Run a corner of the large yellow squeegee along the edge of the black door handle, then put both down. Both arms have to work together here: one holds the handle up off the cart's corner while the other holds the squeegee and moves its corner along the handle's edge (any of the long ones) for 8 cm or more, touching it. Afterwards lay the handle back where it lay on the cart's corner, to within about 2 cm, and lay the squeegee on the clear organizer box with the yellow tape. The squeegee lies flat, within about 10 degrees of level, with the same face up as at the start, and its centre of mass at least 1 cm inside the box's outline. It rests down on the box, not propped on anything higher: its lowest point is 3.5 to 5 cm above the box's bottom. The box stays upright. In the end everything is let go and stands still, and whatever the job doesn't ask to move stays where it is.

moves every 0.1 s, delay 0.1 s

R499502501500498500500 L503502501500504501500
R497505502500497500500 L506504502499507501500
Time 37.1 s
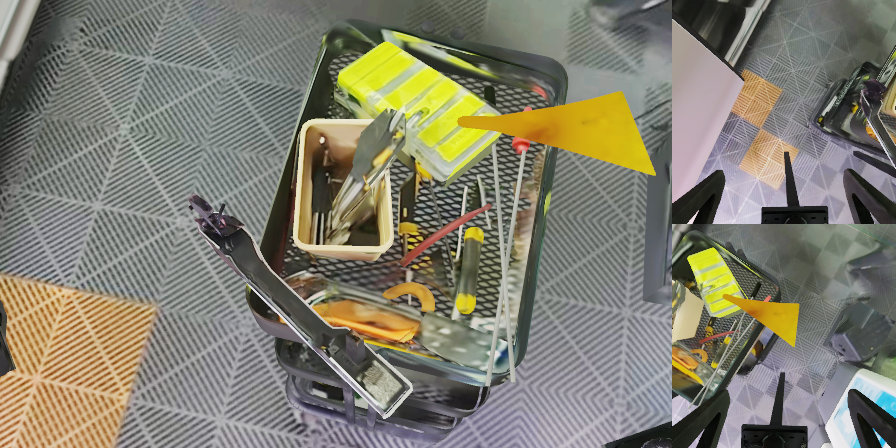C569 R591644335484589544595501531094 L424643284488588546596498529094

R493510505500492500500 L514508505499516502500
R490514509501488500500 L521511508499524503500
R485518514502483501500 L530516511499535505500
R481522518503479502500 L536517513500542506500
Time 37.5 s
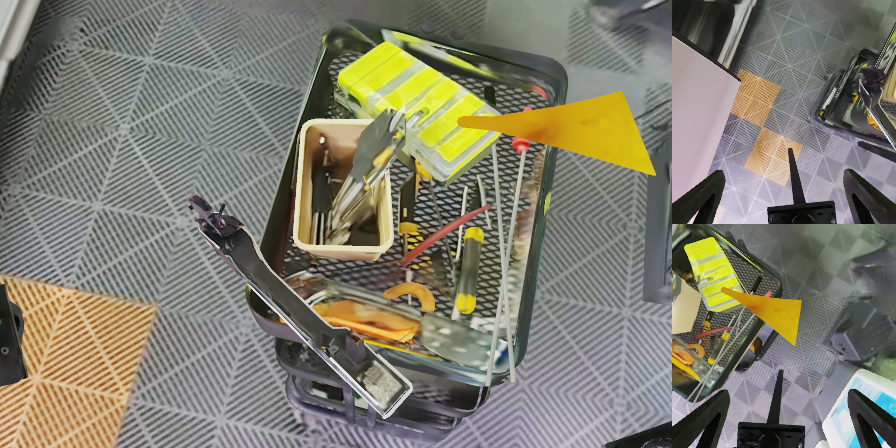C569 R590647335484590541593501536094 L427647285493590544599500517094

R477525521503475502500 L541518515500549506500
R475526523504473503500 L544518516501552506500
R473526524505472503500 L545520517500554506500
R472525523505471503500 L545524517499555506500
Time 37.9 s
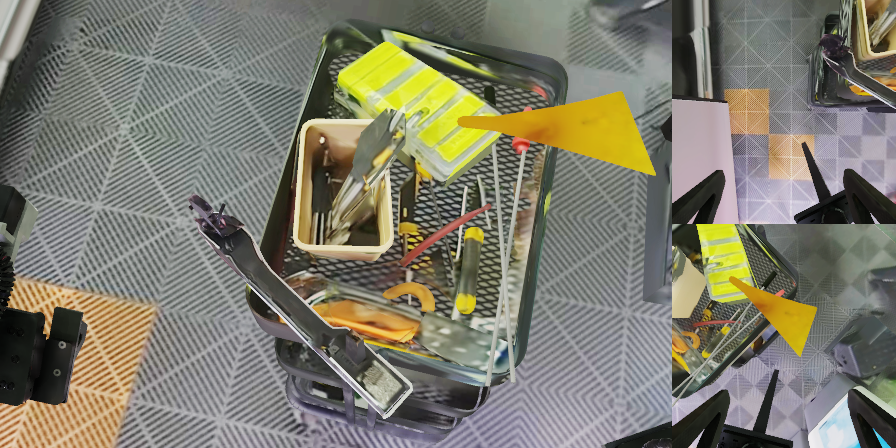C569 R586657339476590536584501553094 L438653289507591541596505472094

R471525523505470503500 L545525516498555506500
R471525522505470504500 L544525514498555506500
R471527521504470504500 L544525513498555505500
R471527519504470504500 L544524512498554505500
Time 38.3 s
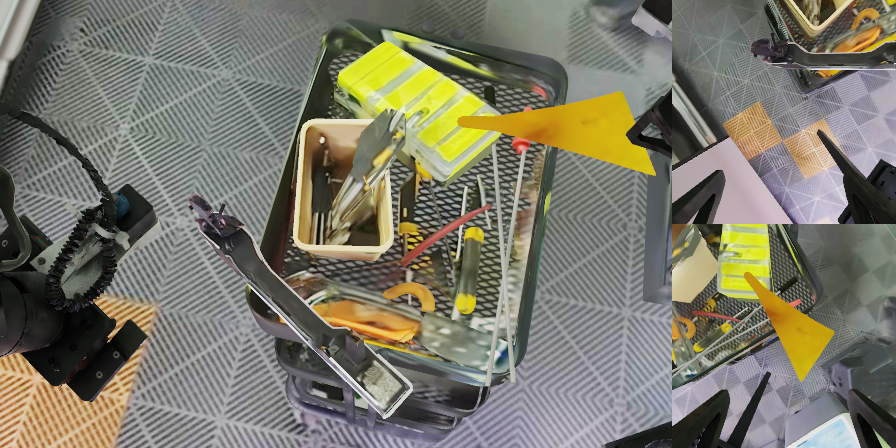C569 R580666345467590529568501573094 L451661294520594529568508427094

R471527518504471504500 L543523511498554504491
R472527516503472504500 L543519512499553504491
R473527515503473504500 L541517511499551503483
R474527514502474504500 L539518509499550503487
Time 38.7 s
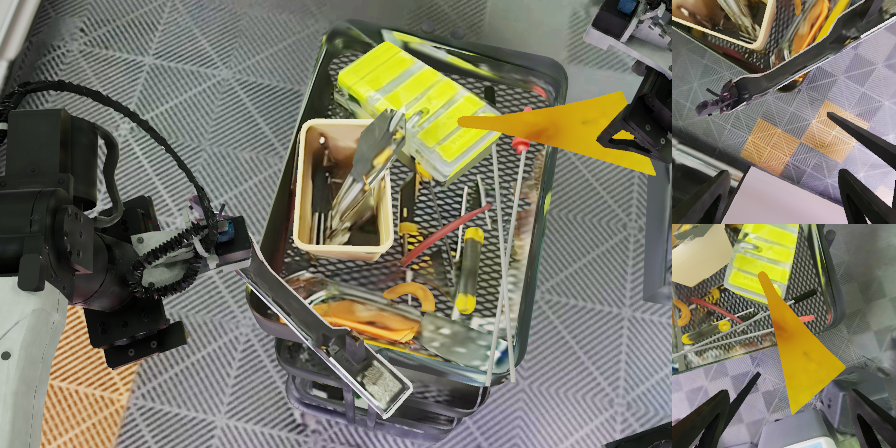C569 R574675351461590520548501588094 L464671300525596513522508403083

R476524513503476505500 L536519505497547504481
R477521513503477505500 L533520502496545504487
R478518514504479505500 L529520500495542505487
R477516514504480505500 L525521497494540506493
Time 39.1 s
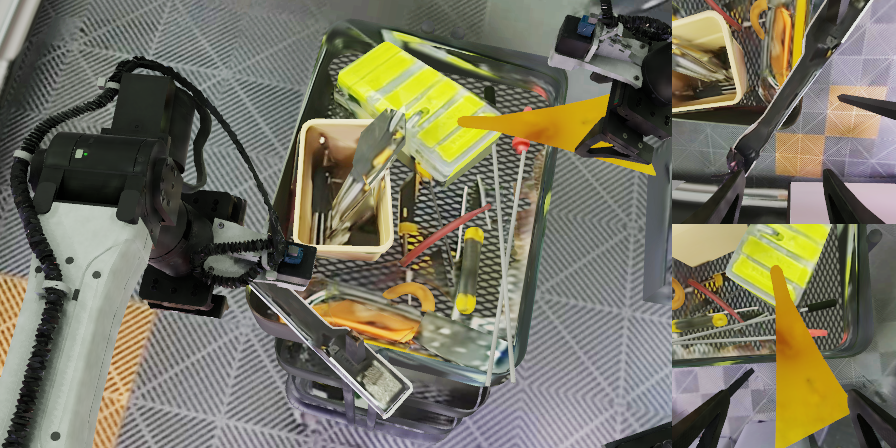C569 R570685354457590510529503596094 L476678306525597502476508403061

R479512513504482505500 L520518495493535506500
R480510511503484505500 L516516493493531506500
R483505509503487505500 L510511491493524505500
R485503507502490505500 L505507488493518504500
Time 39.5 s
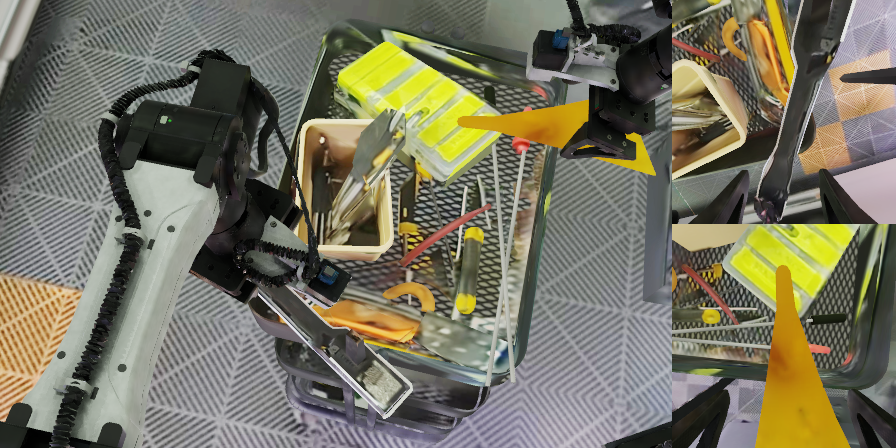C569 R566692357456590505514501599094 L484684309519598494446506416056

R488499504501493505500 L501503487493512503500
R489497503501495505500 L499501486493508503500
R489496502500496505500 L498500486492505502500
R490496502500496505500 L499501485492504502500
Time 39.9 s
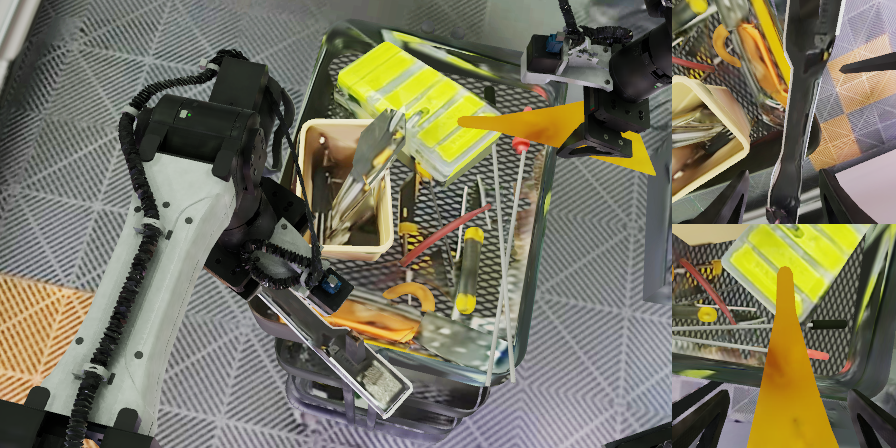C569 R565693357455589504510500600094 L485685310517598493438506422056

R490496502500497505500 L499501485492503502500
R490497501500497505500 L499501485492503502500
R492498500499498504500 L499501486493502502500
R494499499499498503500 L499500489494502502500
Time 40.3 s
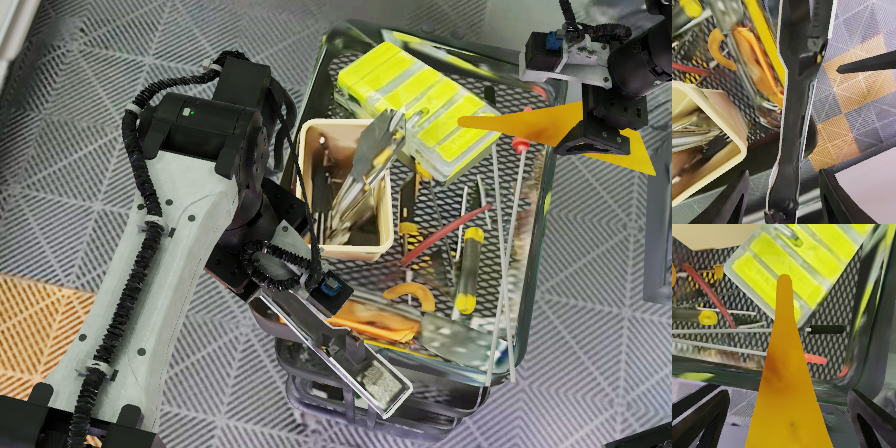C569 R564692358453588504508500600094 L485686309517598490436503423056

R497499500 L498499491496501501500
L498499495
L499500497
hold
